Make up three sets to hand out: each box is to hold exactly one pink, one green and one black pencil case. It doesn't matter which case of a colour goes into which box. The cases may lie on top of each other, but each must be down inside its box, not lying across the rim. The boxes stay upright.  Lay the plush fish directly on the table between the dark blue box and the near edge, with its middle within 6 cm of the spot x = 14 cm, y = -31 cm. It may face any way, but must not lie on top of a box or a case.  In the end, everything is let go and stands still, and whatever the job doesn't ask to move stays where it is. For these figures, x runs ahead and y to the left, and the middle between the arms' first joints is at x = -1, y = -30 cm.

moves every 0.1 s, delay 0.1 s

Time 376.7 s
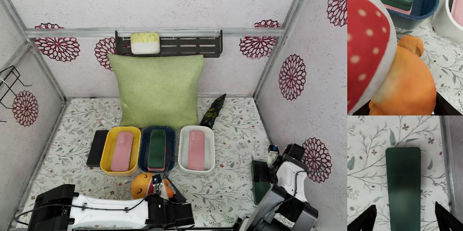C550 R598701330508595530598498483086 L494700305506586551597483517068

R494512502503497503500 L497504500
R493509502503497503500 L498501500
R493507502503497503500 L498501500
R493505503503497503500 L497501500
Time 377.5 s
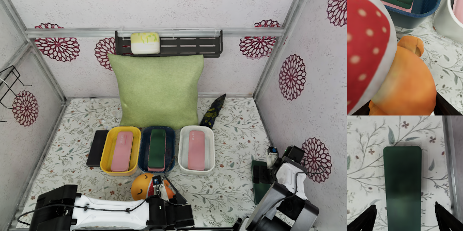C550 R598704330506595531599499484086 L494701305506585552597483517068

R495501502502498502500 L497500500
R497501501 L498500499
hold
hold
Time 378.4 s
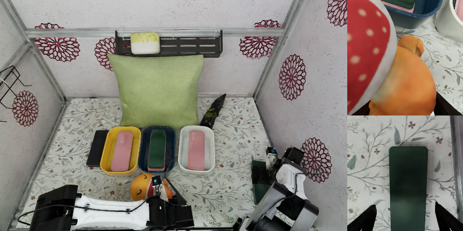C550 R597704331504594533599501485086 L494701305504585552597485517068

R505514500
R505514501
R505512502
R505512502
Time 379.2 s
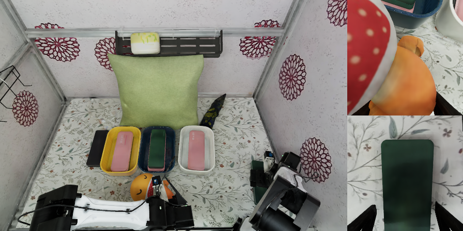C550 R597712331504594534599501485086 L494701305504585552597485517068

R503508500
R502509499
R502509499
R502507499
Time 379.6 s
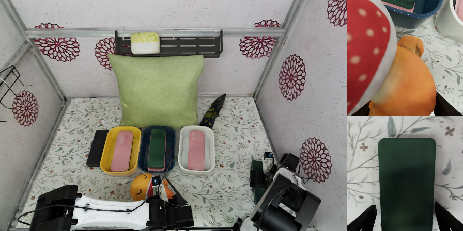C550 R597714331504594534599501485086 L494701305504585552597485517068

R503504500
R503502500
R502502499
R502502499
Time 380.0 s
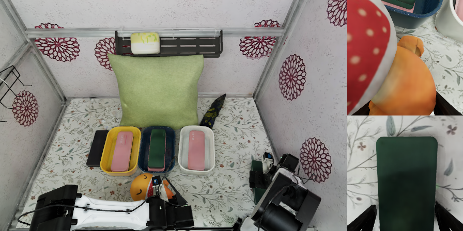C550 R597715331504594534599501485086 L494701305504585552597485517068

R502502499
R502502499
R502501499
hold
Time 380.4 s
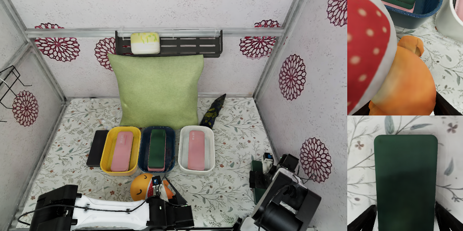C550 R598715331505594533599500485086 L494701305504585552597485517068

hold
hold
hold
R500500501500500500460 L501505500500501500490
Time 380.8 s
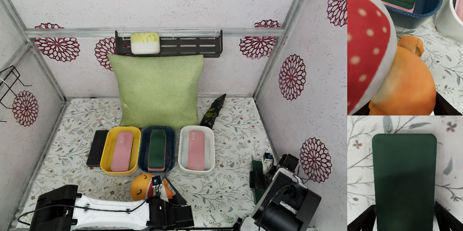C550 R598715331505594533599500485086 L494701305504585552597485517068

R500500501500500500460 L501510499499501501490
R500500501500500500460 L501521499
R500499501500500500460 L500530499
R500498501500500500460 L498532499
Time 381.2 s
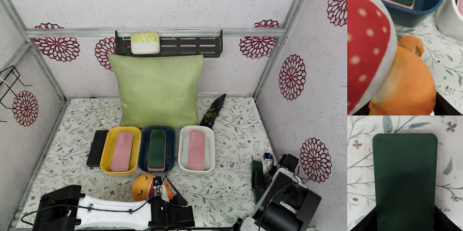C550 R598715331505594533599500485070 L494705305504585552597485517068

R500496501 L497529499
R500485501 L499521499
R500475500 L501516499
R500462501 L500512499
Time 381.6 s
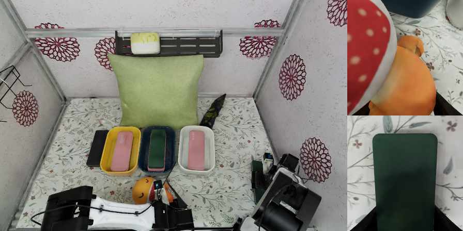C550 R598714331505595532599500485070 L494711305504585552597485518068

R500454501 L498510499
R498453499 L495509499500501502515
R495456496 L494507499500501502515
R493460493 L493505499500501502514
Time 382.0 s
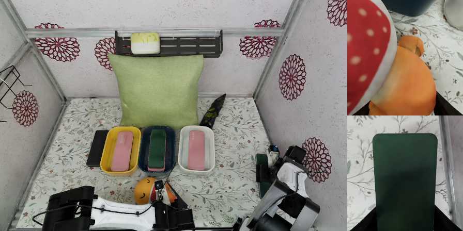C550 R600700333507594535599498485070 L495712305505585552597484517081

R493462493 L494502499
R493467493 L496496499
R493471494 L496490499
R493480494 L496475499
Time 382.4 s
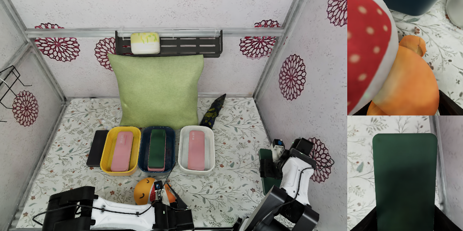C550 R599690332506594533599499484070 L495712305504585552597484517082

R494487495 L497460499
R496491496 L499458499
R497491498 L499452499
R498491500 L496451499
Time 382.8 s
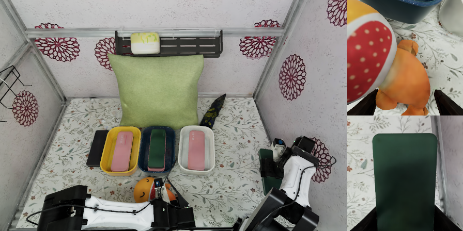C550 R598689331505595531599500484070 L495705305504585552597485517082

R499490500 L495449499
R499491501 L490446502499501501460
R499494501 L483447504499501501460
R499498501 L481461503499501502460
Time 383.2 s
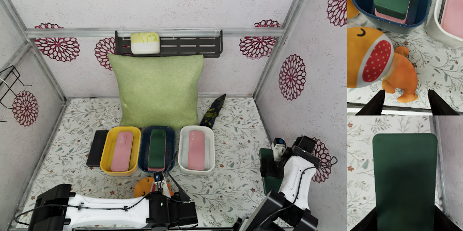C550 R598687331506594532599499484070 L496691305505585553597484517053

L473471508498507503460
L466478513497514503467
L458483518496520503490
L459485517496525502500
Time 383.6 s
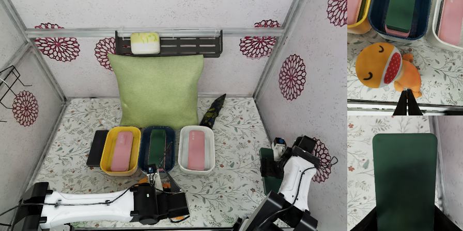C550 R598687331506594533599499484070 L485682309506585552599487510000

L466489516495528501500
L470494515495531501500
L472497514495532501500
L472497513496534500500
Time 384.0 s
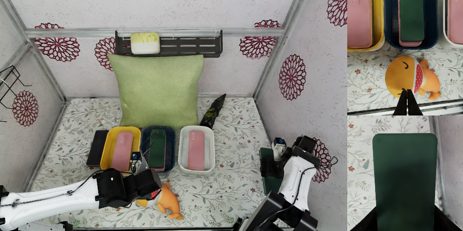C550 R598687331506594533599500485070 L470680317513588546599491490000

L474496512497535499500
L475497512497535499500
L476499512498536499500
L476501512498537499500
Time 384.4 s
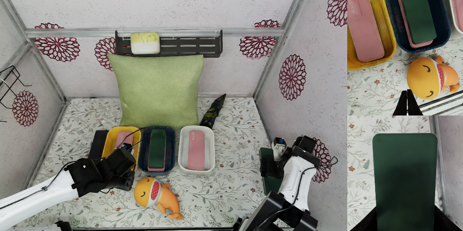C550 R598687331505594533599500485070 L457680323520591537594493467000

L476503511499538499500
L477503510500538498500
L477505508500539498500
L477507507500539498500
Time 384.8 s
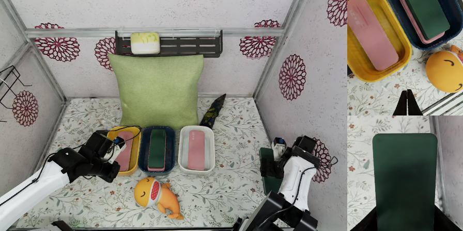C550 R598687331505594533599500485070 L446681329525592530585494447000

L477510508500539499500
L478509510501538498500
L479506513503538497500
L479503516505537496500
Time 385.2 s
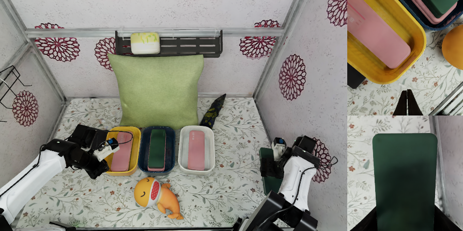C550 R598687331505594533599500485070 L432688333528595516564494424000

L478504517506537496500
L477505516506536495500
L479505515505534495500
L481505514505532495500
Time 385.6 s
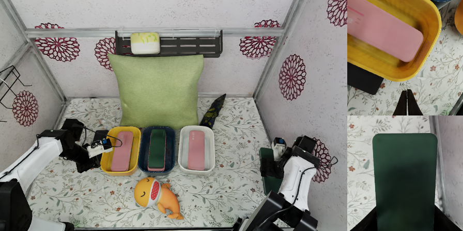C550 R598687331505594533599500485070 L422692339529595508543495410000

L486504512506528495500
L488503509505524495500
L492502507505520495500
L493501507504517495500
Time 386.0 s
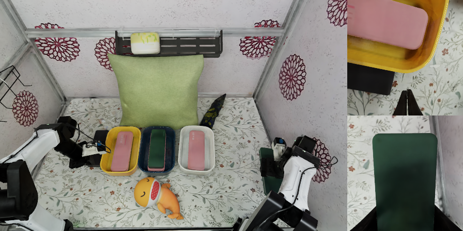C550 R598687331505594533599500485070 L414696343530595502518497402000

L495501506503514495500
L496501505503512495500
L498501503502510495500
L499501502502508495500
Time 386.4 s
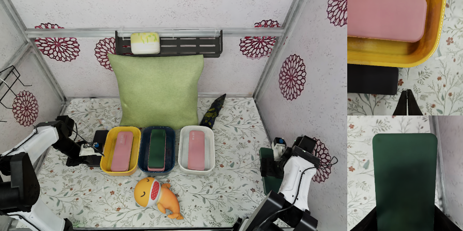C550 R598687331505594533599500485070 L411699344530595500506498400000

L499501503502506496500
L499501503502504496500
L500502503502502496500
L501503504502501496500
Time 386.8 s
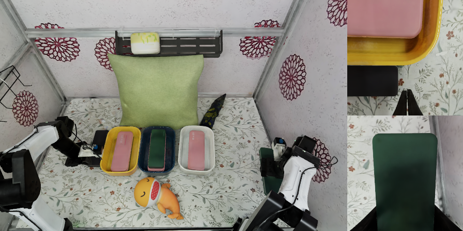C550 R598687331505594533599500485070 L410700344530595498502498400000

L503502504502501495500
L503500503502501495500
L504499502502500495500
L504498501502500495500
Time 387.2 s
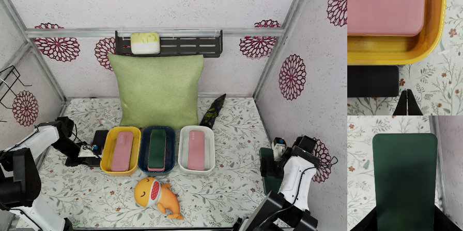C550 R598687331505594533599500485070 L410701345530595498501498400000

L504498501502500495500
L504498500502500495500
L505498500501500495500
L505498499501500496500
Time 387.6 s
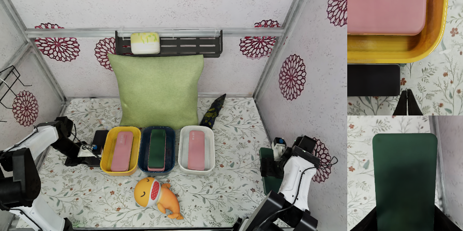C550 R598687331505594533599500485070 L409701345531595500501499400000

L505498499501500497500
L503498499
L501498500
L500497501
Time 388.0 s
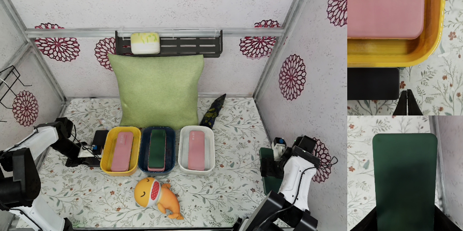C550 R598687331505594533599500485070 L411701345534594499501499400000

L499498501
L499498501
L499498501
L499498500
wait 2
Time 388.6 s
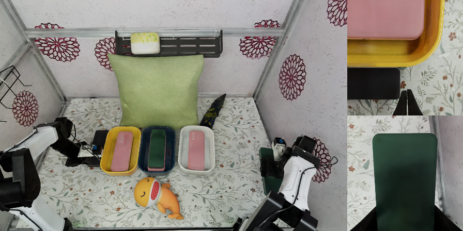C550 R598687331505594533599500485070 L411701345534594500501500400000

hold
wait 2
L502505500
L504509500499499501500
L507515500
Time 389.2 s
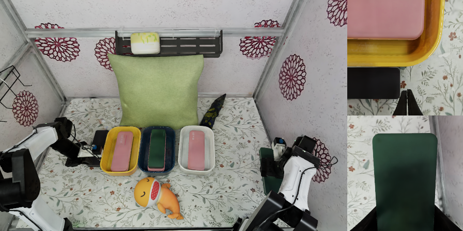C550 R598687331505594533599500485070 L411701345534594501501500400000

L508519501
L508520502
L508520503
L507519503
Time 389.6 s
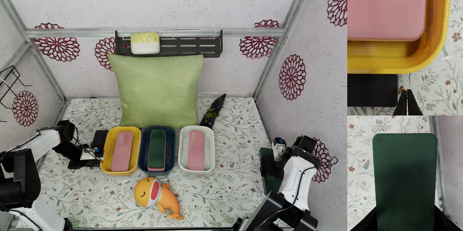C550 R598687331505594533599500485070 L412705345534594502501501400000

L506519502
L505517502
L505516501497499500500
L505515501497499500500
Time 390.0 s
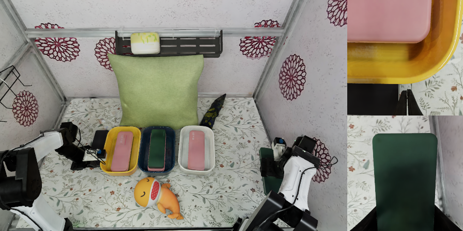C550 R598687331505594533599500485070 L413708345534594503502502400000

L506515499497499500500
L506515499497499500500
L506515499497499500500
L505513499497499500500
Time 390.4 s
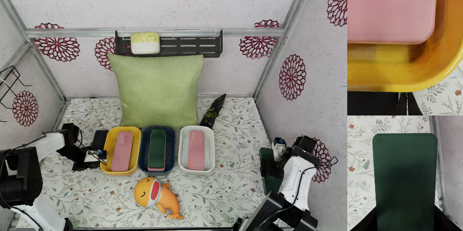C550 R598687331505594533599500485070 L414710345534594503502502400000

L504511499497499500500
L504509499497499500500
L504508499497499500500
L504508498496499500500
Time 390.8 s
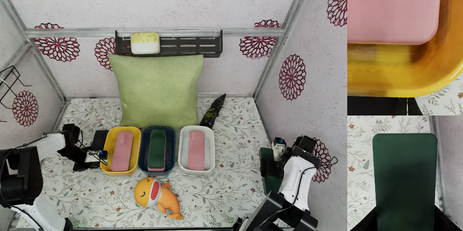C550 R598687331505594533599500485070 L414711346534594503502503400000

L503507498497500500500
L501504499
hold
hold
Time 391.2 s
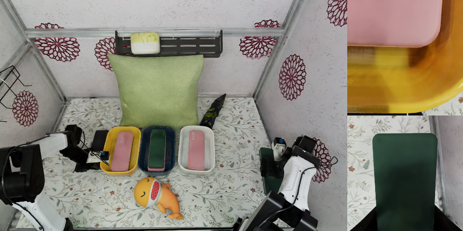C550 R598687331505594533599500485070 L415713345534594501503500400000

hold
R489500505 L500500505
R479500511 L500499509
R472500515 L500499518
R471501514 L499496525
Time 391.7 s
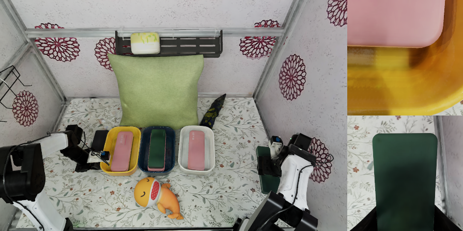C550 R594687334504594533599500487070 L415714346534594500502499400000

R474501511500504499490 L499496527
R476501509500505499490 L499496525
R476501509500505498490 L499496524
R477500510500505498490 L499496523
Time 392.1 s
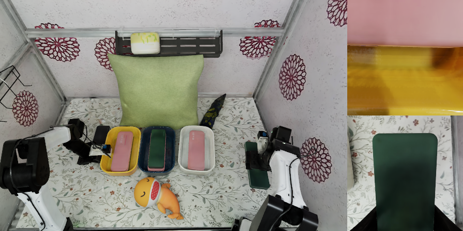C550 R583687340503594533599501489070 L415714356534594502502501400000

R476501511500504498490 L499496523
R478501511500505498490 L499497522
R478501513500505498490 L500497520
R479501514500505498490 L500497518
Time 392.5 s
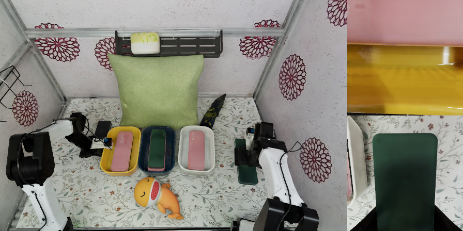C550 R574687343502595532599501490070 L415714363534594502502501400000

R479499516501504498490 L500497510
R479496518502504498490 L500497505
R479496519502504498490 L499484498
R479496519502504498490 L499470496
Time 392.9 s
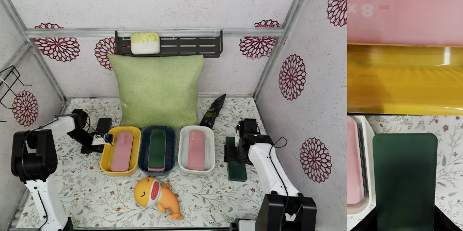C550 R565688347502595531600501490070 L415713367534594501502501400000

R481497518502504498490 L499456496499500500540
R482497517502504498490 L499446496500500500540
R487497514502504498490 L499447496501500500540
R485496514502503498490 L499452499501493501540
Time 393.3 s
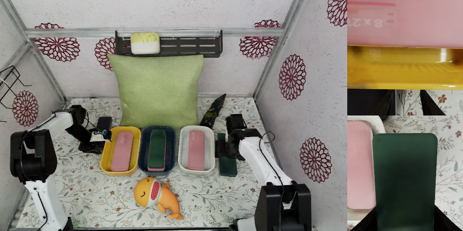C550 R556688352501595531600502490070 L414703367534594500502499400047

R483496515502503497490 L498459500500486500539
R478497517502502497490 L497466507500479500520
R477498518502502497490 L495469515501475500505
R479498517502503498490 L493471522502472501500
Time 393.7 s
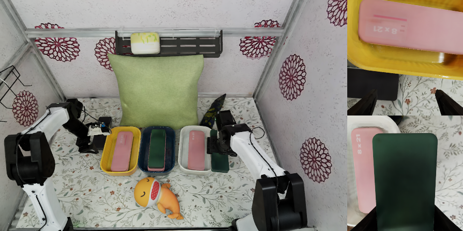C550 R549688356501595531600502492070 L414697368534594503515497401086

R481497517502503498490 L491473526503471501500
R482496516502503498490 L490477528503470501500
R483497515502503497490 L489481530503470501500
R486498512501503497490 L488484532503470501500
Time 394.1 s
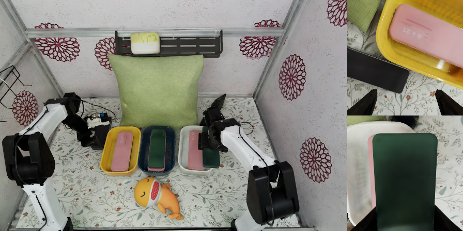C550 R539688361500595532600502492070 L413691376531594512544497410086

R489499510501503497490 L488488533502470501500
R492499508501503497490 L487493533501470502500
R494499506500503496490 L487496533501470502500
R495499505500502496490 L487496533502470502500
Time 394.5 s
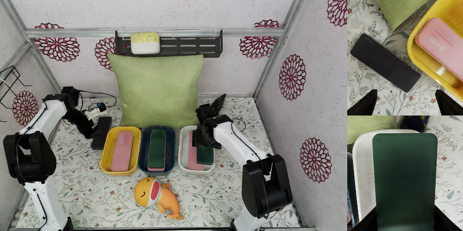C550 R534688364500595532600503492070 L410689384526595520567497426086

R496499505500502496490 L488495533502470502500
R497500504500502497490 L489496534503470502500
R498500503500502497490 L488498535503470502500
R498500503500502497490 L488503533503470502500
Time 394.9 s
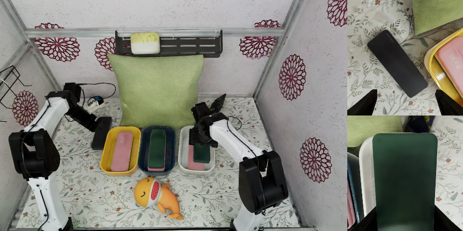C550 R532688366500595532600503491070 L408690391519595524583497445086

R498499503500501496490 L488505532503470502500
R498499503500501496490 L488508529503470502500
R498500503500501496490 L489509527504471502500
R499500502500502496490 L490509523505474503500
